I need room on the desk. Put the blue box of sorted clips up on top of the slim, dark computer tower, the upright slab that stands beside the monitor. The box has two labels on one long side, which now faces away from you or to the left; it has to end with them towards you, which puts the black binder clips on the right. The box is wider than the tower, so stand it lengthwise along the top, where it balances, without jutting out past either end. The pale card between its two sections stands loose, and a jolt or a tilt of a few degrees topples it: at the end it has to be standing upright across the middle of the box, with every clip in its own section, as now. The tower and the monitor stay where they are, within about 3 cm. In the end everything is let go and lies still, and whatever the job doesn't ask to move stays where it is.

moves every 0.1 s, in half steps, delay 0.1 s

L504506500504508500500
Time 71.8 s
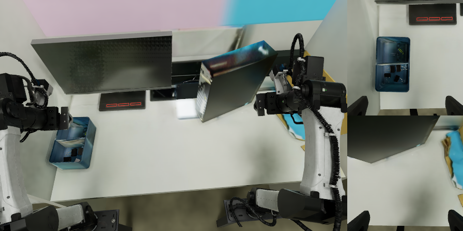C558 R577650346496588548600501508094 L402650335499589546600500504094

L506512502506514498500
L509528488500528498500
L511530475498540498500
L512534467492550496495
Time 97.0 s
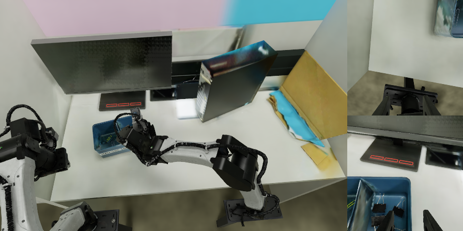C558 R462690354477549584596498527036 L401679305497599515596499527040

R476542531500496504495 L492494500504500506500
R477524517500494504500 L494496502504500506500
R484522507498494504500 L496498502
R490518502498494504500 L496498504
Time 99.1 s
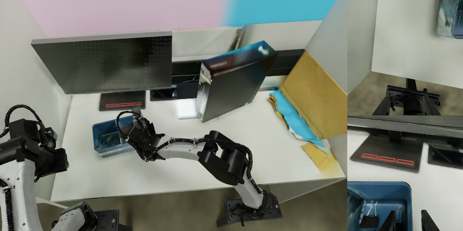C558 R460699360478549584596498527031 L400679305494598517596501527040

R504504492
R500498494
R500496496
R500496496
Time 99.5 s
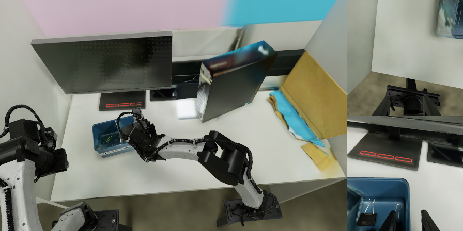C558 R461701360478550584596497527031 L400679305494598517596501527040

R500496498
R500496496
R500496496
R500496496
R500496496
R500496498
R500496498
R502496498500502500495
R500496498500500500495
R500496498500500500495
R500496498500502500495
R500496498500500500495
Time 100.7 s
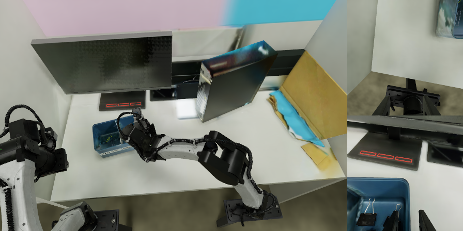C558 R461701360478550584596497527024 L400679305494598517596501527040

R502496498500502500495
R502496498500502500495
R502496498500502500495
R502496498500502500495
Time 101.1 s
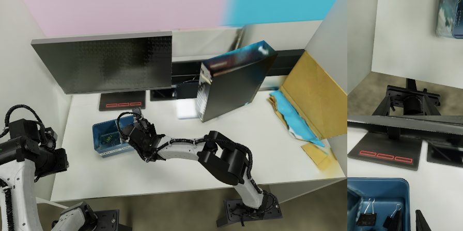C558 R461701360479550584596497527017 L400679305494598517596501527040

R502496498500500500495
R500496498500500500495
R500496498500500500495
R500496498500500500495
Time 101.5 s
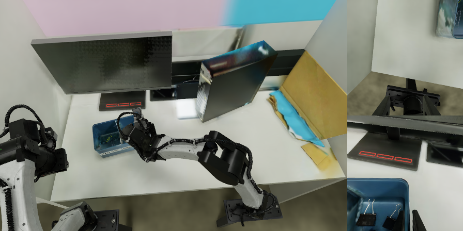C558 R461701360479550584596497526009 L400679305494598517596501527040

R500496498500500500495
hold
R500496498
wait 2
R500496498500500500509
hold
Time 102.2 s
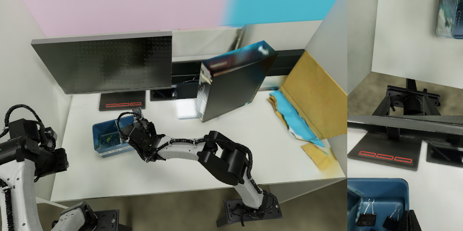C558 R461701360479550584596497526003 L400678305494598517596501527040

hold
hold
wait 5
R498488502500500502490
R494480502502500506497
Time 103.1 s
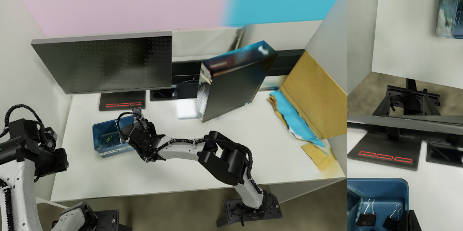C558 R461701360479550584597497526003 L400678305494598517596501527040

R494466504506498506498
R492456506508498506498
R490446506510496506498
R490436508512496507498
R490428508512494507498
R488424507514492507498
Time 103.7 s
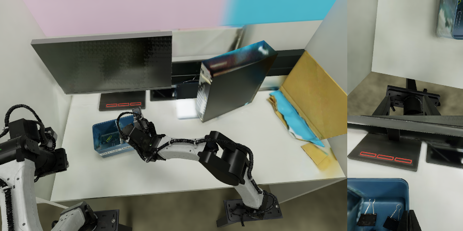C558 R461699360479550584596496527003 L400678305494598517596501527040

R492422510510490506498
R495422512506490506498
R499406516506490510498
R499388518505490514498
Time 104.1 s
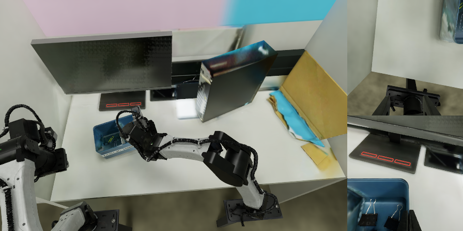C558 R462696359478550584595491530003 L400678305494598517596501527040

R507370526507490518498
R514356533507492520498
R522344535509492520498
R528338533509490520498
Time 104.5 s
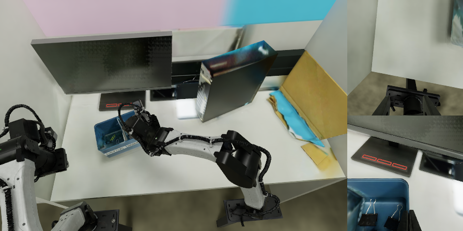C558 R466686360477551583594489533003 L400678305494598517596501527040

R535336528509488518498
R539336526507488518498
R547332524509488516498
R551330521509486516498
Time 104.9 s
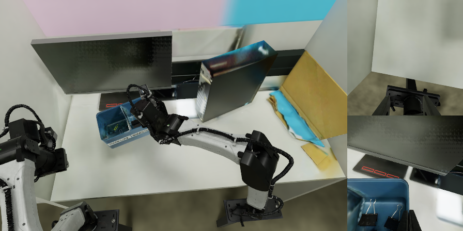C558 R474668363474550583593490535003 L400678305494598517596501527040

R559332517509486516498
R565332515511486517498
R569332513511484517498
R574336510513484517498
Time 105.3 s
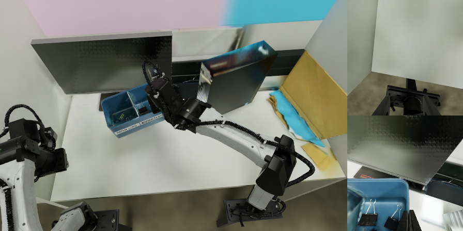C558 R485649366472549582593491537003 L400678305494598517596501527040

R580338508513484517498
R582342504515486517498
R586348502517486517498
R590354500517486517498
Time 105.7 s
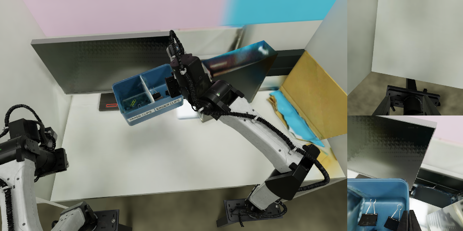C558 R500630369470547583592492538003 L400678305494598517596501527040

R594366499517488517498
R594370499519490515498
R584386496519490515498
R574398496519490513498
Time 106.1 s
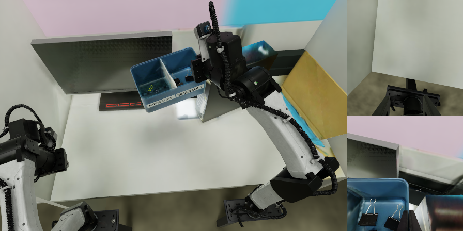C558 R518616371471544585593493535003 L400678305494598517596501527040

R560410497517490513498
R560416499517492513498
R562418503519492513498
R556424505519494511498
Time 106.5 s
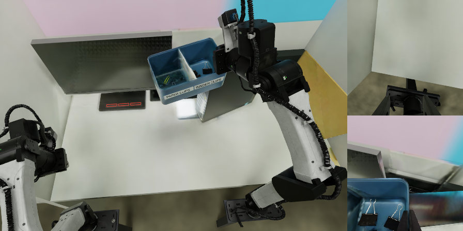C558 R532609371474543586595494532003 L400678305494598517596501527040

R558432511520494509498
R557436515520494509498
R549444520518494509498
R553446523518494507498
